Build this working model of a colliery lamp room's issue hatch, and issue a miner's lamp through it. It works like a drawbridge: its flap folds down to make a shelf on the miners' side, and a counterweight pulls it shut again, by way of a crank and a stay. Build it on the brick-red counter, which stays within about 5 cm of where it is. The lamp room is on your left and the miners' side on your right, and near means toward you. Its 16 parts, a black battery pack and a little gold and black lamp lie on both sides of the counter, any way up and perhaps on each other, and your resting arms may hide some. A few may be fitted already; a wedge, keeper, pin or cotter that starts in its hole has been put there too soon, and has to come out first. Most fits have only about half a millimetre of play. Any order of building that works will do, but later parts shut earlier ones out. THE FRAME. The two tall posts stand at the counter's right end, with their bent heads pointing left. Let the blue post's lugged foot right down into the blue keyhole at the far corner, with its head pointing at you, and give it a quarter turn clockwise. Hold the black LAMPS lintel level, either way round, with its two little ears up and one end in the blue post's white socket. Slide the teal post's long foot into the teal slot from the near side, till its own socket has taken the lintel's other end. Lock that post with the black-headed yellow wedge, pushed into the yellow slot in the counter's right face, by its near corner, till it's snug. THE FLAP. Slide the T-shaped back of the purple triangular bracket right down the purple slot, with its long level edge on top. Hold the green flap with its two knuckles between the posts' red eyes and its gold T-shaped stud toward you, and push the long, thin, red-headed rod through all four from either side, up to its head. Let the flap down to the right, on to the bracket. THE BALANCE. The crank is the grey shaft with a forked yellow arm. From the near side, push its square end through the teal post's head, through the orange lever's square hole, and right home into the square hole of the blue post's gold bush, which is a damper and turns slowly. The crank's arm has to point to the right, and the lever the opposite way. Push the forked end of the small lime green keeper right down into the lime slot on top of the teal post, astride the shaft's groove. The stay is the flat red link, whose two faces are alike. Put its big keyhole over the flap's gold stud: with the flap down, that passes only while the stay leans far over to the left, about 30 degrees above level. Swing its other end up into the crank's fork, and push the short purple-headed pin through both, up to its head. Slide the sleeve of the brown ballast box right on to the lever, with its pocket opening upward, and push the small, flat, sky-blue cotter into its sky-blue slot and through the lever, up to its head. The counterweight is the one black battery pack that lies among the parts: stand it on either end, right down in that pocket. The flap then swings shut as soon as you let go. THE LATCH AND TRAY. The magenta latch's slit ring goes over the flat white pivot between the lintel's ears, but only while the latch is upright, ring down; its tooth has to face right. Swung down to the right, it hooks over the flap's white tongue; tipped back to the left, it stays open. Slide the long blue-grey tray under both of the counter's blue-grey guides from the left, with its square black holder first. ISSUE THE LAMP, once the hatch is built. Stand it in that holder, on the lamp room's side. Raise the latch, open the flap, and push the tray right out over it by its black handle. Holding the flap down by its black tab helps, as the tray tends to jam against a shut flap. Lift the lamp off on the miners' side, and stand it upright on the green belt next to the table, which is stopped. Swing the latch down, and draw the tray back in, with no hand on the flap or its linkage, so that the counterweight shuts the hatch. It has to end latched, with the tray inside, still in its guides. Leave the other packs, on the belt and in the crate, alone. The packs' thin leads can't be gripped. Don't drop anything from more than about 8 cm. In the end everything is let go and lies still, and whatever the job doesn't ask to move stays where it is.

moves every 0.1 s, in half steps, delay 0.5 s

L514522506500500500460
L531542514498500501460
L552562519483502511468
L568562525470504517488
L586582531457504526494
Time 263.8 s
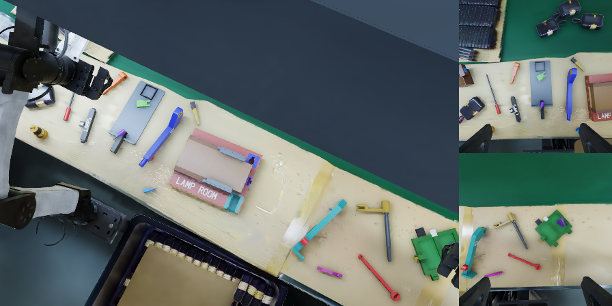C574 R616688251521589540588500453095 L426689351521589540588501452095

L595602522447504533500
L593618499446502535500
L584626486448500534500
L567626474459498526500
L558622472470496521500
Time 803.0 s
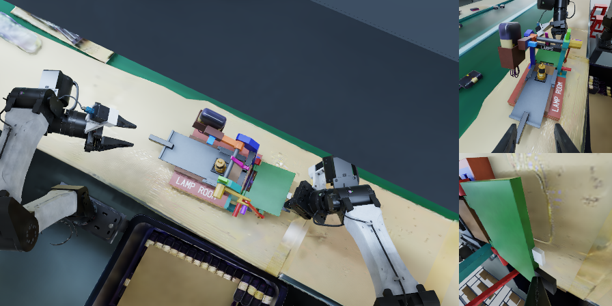C574 R538744286442581507570554453000 L446709320591541492491500400042

R511516495
R510512493
R510510493
R511510490
R510510488
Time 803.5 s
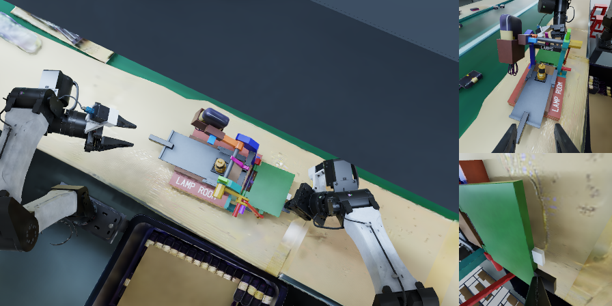C574 R538748286442581509570556455000 L446709320591541492491500400042

R508508489
R504504494
R502500495
R502500495
R502500495
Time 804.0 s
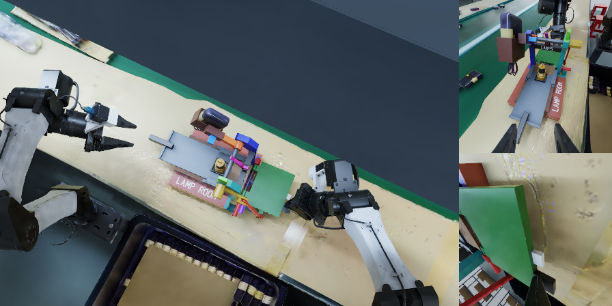C574 R539749286442581510570556455000 L446709320591541492491500400042

R502500495
R502500495
hold
hold
hold
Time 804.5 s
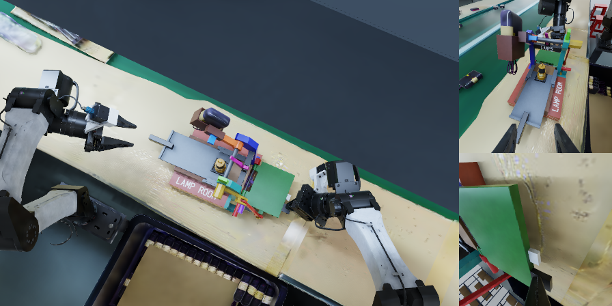C574 R539749286441580510570557456000 L446709320591541492491500400042

L500524513503510510500
L500550527506520522500
L498582541511532532500
L498598550521540539500
L497594548526538536500
L495586545527534533500
L496572538524526526500
L497562535521522521500
L497554530520520517500
L499550530516518514500
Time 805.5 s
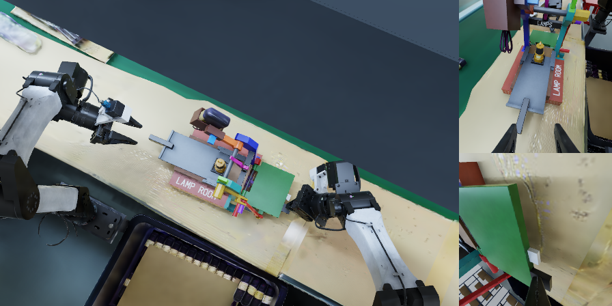C574 R539749285441580510570556456000 L446724325580555476475494403042

L501532524514514511500
L502514519512510505500
L504500513512508501500
L505496511509506500500
L504496509507506501500
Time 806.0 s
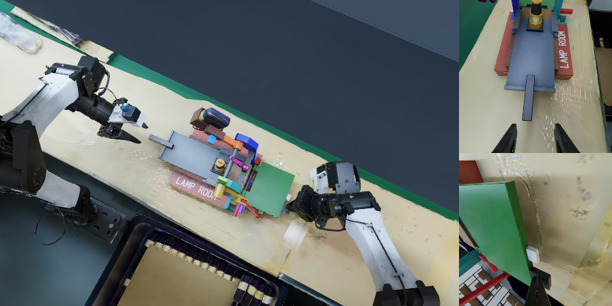C574 R539749285441580509570556455000 L444738330568567471464496407042

L506496508507504501500
L505496506504504500500
L502498504
hold
hold
